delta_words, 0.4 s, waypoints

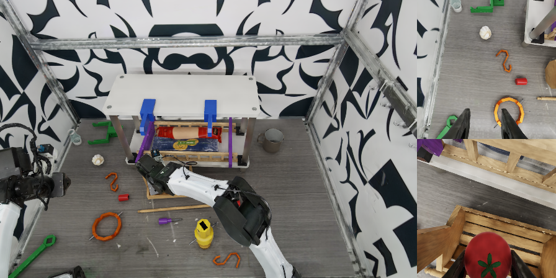R -173 808 462, -18 84 51, 95 1 32, 48. L -453 663 374, -6 82 57, 100 0 10, 36. Camera 889, 0 77 63, 100 1 0

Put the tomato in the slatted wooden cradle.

R right 3 down 23 near 1 tipright 1 close 5 L right 0 tipaway 0
